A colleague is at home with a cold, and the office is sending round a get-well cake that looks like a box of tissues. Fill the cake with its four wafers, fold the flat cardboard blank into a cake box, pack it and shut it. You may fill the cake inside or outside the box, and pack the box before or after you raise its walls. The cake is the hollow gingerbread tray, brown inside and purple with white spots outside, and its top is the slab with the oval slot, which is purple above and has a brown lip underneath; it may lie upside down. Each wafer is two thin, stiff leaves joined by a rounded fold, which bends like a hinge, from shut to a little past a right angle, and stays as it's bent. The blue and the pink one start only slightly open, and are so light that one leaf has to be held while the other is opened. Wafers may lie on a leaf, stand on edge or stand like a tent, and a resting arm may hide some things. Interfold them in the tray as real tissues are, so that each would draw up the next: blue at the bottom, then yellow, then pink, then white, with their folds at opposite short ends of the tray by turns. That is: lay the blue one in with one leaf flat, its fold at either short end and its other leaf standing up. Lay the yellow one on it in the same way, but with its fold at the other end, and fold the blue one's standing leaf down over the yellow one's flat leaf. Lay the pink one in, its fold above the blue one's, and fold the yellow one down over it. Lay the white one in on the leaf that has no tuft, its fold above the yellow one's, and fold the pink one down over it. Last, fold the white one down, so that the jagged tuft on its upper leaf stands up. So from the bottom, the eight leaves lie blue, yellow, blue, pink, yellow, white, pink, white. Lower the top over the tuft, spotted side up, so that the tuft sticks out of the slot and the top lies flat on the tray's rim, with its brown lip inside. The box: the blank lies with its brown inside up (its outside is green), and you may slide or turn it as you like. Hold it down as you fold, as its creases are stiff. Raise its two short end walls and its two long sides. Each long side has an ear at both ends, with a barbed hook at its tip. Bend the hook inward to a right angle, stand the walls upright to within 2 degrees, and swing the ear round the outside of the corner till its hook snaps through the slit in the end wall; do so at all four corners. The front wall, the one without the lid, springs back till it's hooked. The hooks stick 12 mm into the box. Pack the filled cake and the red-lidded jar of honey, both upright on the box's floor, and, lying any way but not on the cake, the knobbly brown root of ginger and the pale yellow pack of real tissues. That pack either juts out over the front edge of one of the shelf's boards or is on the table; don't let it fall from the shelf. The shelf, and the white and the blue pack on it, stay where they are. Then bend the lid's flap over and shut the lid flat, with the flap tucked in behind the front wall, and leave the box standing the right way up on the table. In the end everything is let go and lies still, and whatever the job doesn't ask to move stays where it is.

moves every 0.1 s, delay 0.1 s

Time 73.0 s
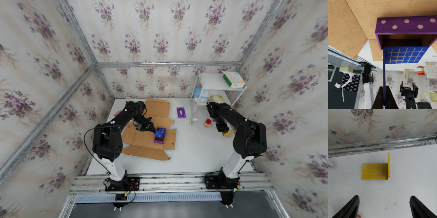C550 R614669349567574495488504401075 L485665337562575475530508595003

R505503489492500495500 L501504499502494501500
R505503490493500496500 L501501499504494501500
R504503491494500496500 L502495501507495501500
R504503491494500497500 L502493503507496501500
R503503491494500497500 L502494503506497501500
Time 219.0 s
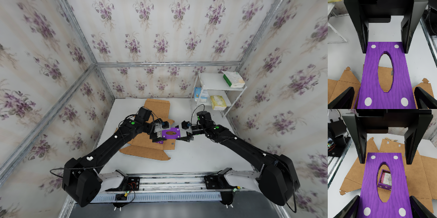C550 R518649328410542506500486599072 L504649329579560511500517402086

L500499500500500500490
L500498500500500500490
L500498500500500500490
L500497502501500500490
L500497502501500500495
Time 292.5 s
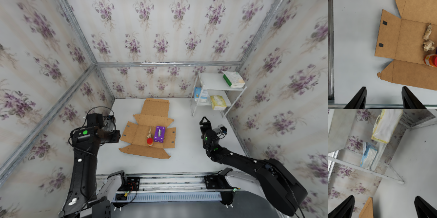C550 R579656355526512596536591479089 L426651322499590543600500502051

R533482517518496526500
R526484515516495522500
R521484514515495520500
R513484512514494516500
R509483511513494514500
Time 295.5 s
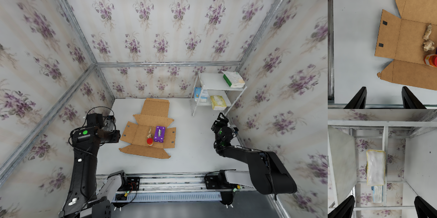C550 R601655362530504595498600496089 L426651322499590543600500502051

R496489501504498500500
R498493500503498500500
R499496500
R499497500
hold
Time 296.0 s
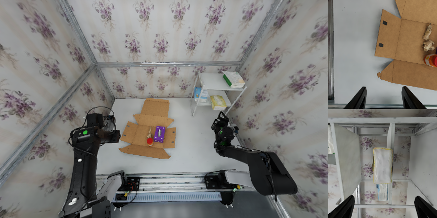C550 R600652363528500596498600500089 L426651322499590543600500502051

R500498500
R501494500500501500500
R502493500
R502494500
hold
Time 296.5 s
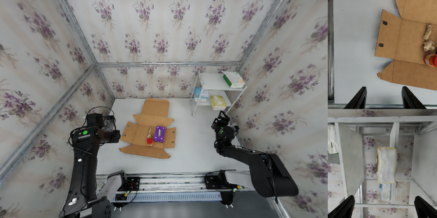C550 R600649363528498596498600503089 L426651322499590543600500502051

R501506499497500500500
R501507499497500500500
R501506499497500500500
R502506499497501500500
R502506499497501500500
R502505499
R502505499
R502505499
R502505499
R502505499
R502505499
R502505499
R506506511
R510506523
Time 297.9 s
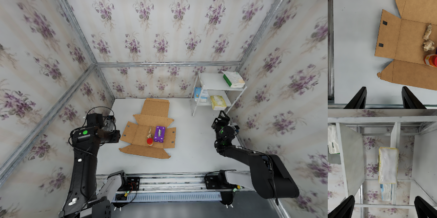C550 R601649363528498596498600502089 L426651322499590543600500502051

R513506533
R511506536499499501500
R508502531
R506499527502498502500
R505499524502498501500
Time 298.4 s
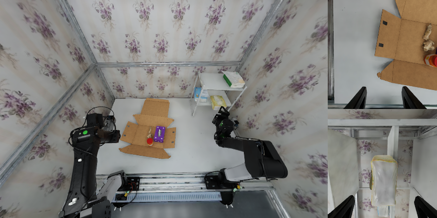C550 R606651376530501595498600499089 L426651322499590543600500502051

R505500523
R504502522
R503502521
R502502516
R502503512
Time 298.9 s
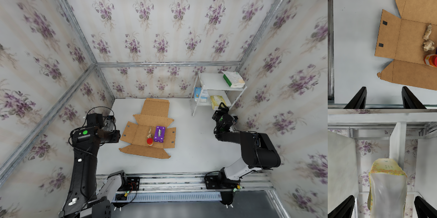C550 R609650385529499596497600501089 L426651322499590543600500502051

R501505506
R500507504
R500507503
R500507503
R500506503
R500506502
R500506502
R500507502
R500507502
R500507502
R500506502
R500506502
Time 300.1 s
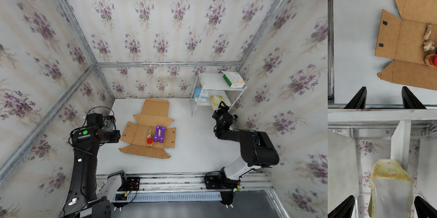C550 R609650386529499596497600502089 L426651322499590543600500502051

R500505502
R500504502
R500504502
R500504502
R500503502
R500503502
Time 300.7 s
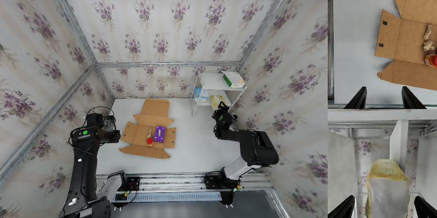C550 R609651386529500596497600501089 L426651322499590543600500502051

R500502501
R500503501
R500503501
R500503501
R500503501
R500502501
R500502501
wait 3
R500500501500500500495 L504501507503499497539
R500500501500500500495 L507502515506497493539
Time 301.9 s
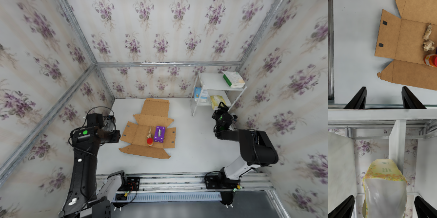C550 R609652386529501596497600500088 L426651322499590543600500502061

R500499501500500500490 L512503525510495487520
R500499500501500500490 L516503533513493482500
R500499500500500500490 L519502538515492479500
R500499500500500500490 L521499541516492477500
R500500500500500500490 L522496540516493476500
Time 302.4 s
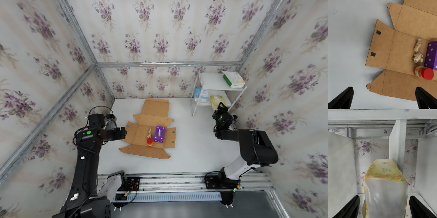C550 R609652386529500596497600501072 L429653330509585552598484509090

R500500500500500500490 L524494540516495475500
R500493498500500500490 L526492537515496474500
R500486495500500500490 L527491535514497473500
R499486480500500500490 L528489532514499472500
R498486464500500500490 L528488529513500472500
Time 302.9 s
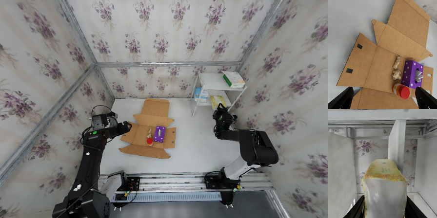C550 R609651386529501596497600500053 L437655341527571565588455513090

R497492450500500500490 L529487525512502472500
R497500445499500500490 L530485522511503472500
R495501445499499500490 L531484518510505471500
R494501446499499500490 L531483514509506471500
R484499451500493500490 L531483509508508472500
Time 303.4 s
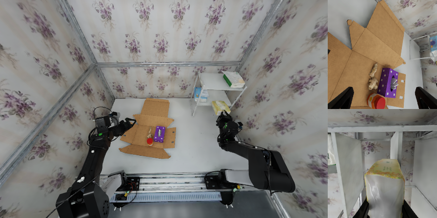C550 R608648367528500596497600501038 L446654348547553571568427509090

R475500455500487500490 L532482504507510472500
R465503464499480500495 L532482499506512473500
R458505471497475500495 L531482495505514474500
R453508476496473500495 L531483490503516475500
R451511476495471500505 L530484486502517476500
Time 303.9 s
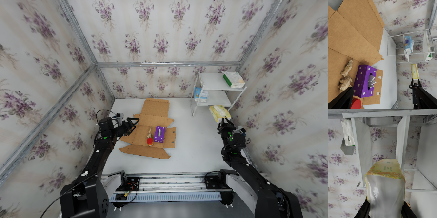C550 R598642351511494599497600506037 L456652349567532567541409503090

R450513476495471500500 L528486482501517479500
R449513476495470501500 L525487480501517481500
R448512477496470501500 L522488481501516485500
R446512478496470500500 L519489481501515488500
R444512481497470500500 L515491484501513491500
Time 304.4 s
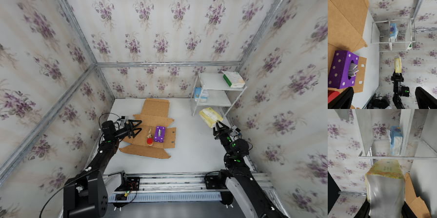C550 R581641343477494597495600505037 L464650343582515555518402501090

R444511483497470500500 L512492486501511493500
R445508485499471500500 L510495489501508495500
R446505488501472501500 L508496491501507497500
R445500491504472501500 L507497493502505498500
R445494494507473502500 L506498495502504499500
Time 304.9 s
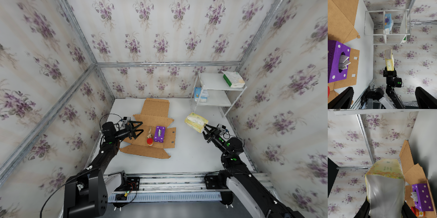C550 R560646339443500582494600496037 L466648339587509548510401501090

R445488498510474502500 L505498496502503499500
R445480501513474504500 L505499496501503499500
R444473505516474505500 L505499497501503500500
R444473507516474506500 L504499497501503500500
R442477507514474506500 L504499497501503500500
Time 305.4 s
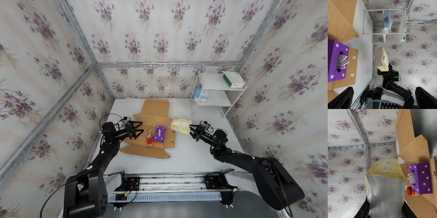C550 R538654343419502558496599490037 L467648339587509548510400500090

R442480506513473506500 L504499497502503500500
R444484504511474505500 L504499497502503500500
R448487503510475504500 L504499497502503500500
R455490501508478503500 L504499497502503500500
R460493500506480503500 L504499497502503500500
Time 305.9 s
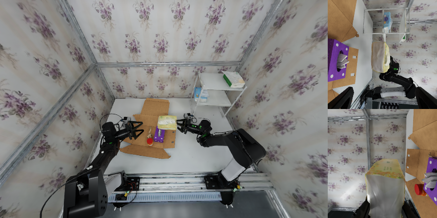C550 R516652350404495529493600496037 L467648339588508547509400500090

R469496498504483502500 L503499498
R474497497503486502500 L502500498
R482497495502490501500 L501500499
R487496495502493501500
R492496494502495501500
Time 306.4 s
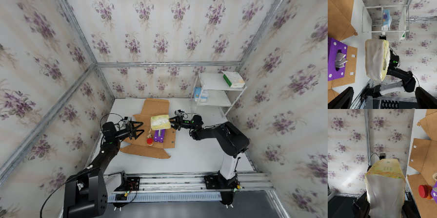C550 R505652352401492511492600498037 L468647338589508545509400499090

R495497496502497501500
R496498496
R496498497
R496497497
R496497497
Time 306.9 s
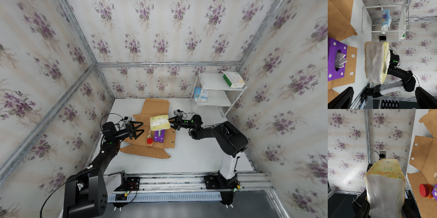C550 R504652351401492508492600499037 L468647338589508545509400499090

R496497497
R496496497
R496497497
R496496497
R496497497
R496496497
R496496497
R496497497 L507503506498500499500
R496497497 L514506511497501497500
R496497497 L520508516495500496500
R496497497 L519506521494498496500
R496497497 L517499521497496497500
R497497498 L516496521499495497500
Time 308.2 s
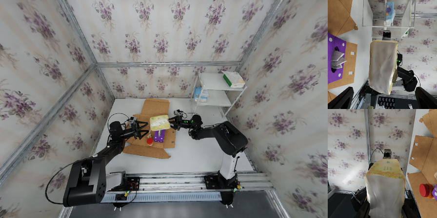C550 R504652351401492507492600499037 L476653341592508539506400505090

R499498499 L514492520501495498500
R500498501 L512490520502495498500
L508489518502494499500
L505488517502494499500
L501489514502495499500
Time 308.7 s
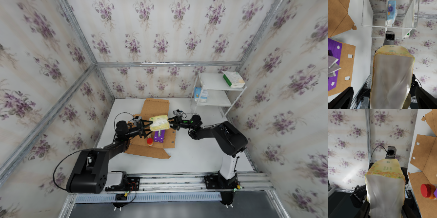C550 R503651350401491507491600500037 L482654344592508539506400506090

L498490513502496499500
L497491512501496499500
L498491511501496499500
L498491510501496499500
L498491510501497499500
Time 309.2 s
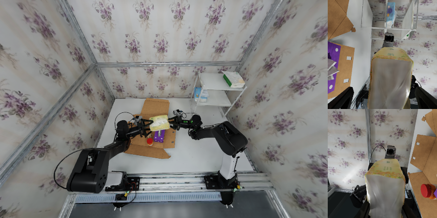C550 R503651350401491507491600500037 L483653345591507541506400506090

L498491509501497499500
L498491509501497499500
L498491509501497499500
L498491509501497499500
L498491509501497499500
L498493508
L498496505
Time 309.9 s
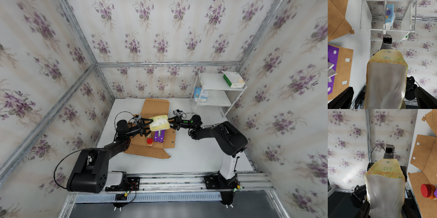C550 R503651350401491507491600500037 L483652346591507542505400505090

L499499503
L499500502
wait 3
L499500501500500500495
L499500501500500500495
L500500500500500500490
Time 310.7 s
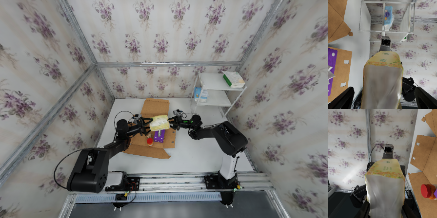C550 R503651350401491507491600500037 L482651347590506543505400505085

L500500500500500500490
L500500500500500500490
L499500500500500500490
L500500500500500500490
L500500500500500500490
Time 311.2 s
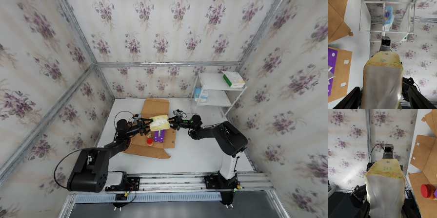C550 R503651350401491507491600500037 L482651347590506543505400505068

L500500500500500500490
L499500500500500500490
L499500500500500500490
L500500500500500500490
L500500500500500500490
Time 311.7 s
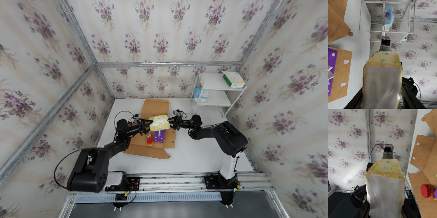C550 R503651351401491507491600500037 L482651347590506543505400505047

L500500500500500500490
R500502499 L500499499500500500490
R500502498 L500499499501500500490
R500502498 L500498499501500500490
R500502498 L500498499501500500495
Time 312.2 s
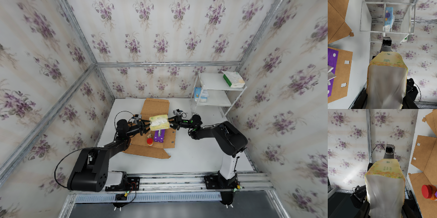C550 R503651351401491507491600500037 L482652347590506543505400505038

R500502498 L500498499501500500495
R500502498 L500498499501500500495
R501502499 L500498499501500500505
R500502499
R500502499
R500502499
R500502498
R500502498
R501502499
R501502499
R500502498
R500502498
R501502499
R501502499
R500502499500500499540
R500503499500500499540
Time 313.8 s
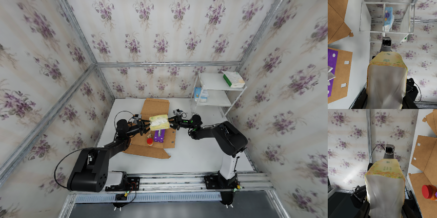C550 R503651351401491508491600500053 L482651347590506544505400504038

R501502499499500499537
R501502498499500500515 L500503500
R501502498499500500507 L500504500
R501501498 L500504500
R501501498 L500504500
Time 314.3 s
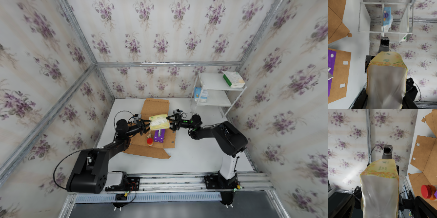C550 R503651351401491508491600500089 L482650347590506544504400503037

R501501498 L500504500
R501501498 L500504500
R501501498 L501504500
R515503498 L501504499
R530503498 L500504500
R546502494501500496500 L500504500
R558497493504500493500 L500504500
R549492488506499490500 L501504499
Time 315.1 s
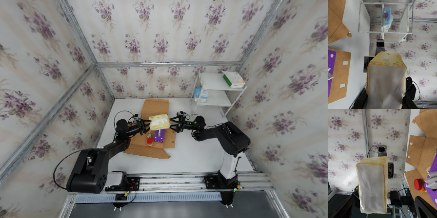C550 R516654350401495512495600497089 L482650347590505544504400503037

R536495486506497487500 L500504500
R524505485502497485500 L497505500497496501500
R520513485498497484500 L493507500497492502500
R519516487497498484500 L489509500495485503500
R522514491497499484500 L485509500495480505500
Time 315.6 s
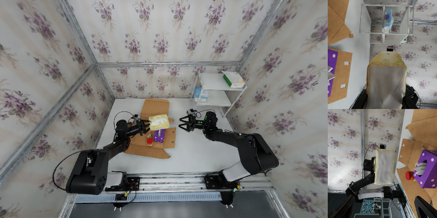C550 R527649347401507513508600506089 L481651347588507547505400505037

R523510490499500484500 L482510502494476506500
R525507488499500484500 L480513503493474507500
R529507485499501482500 L479517504492473507500
R532506484500501480500 L478520504491473507500
R536506482500502477500 L476520505491472508500
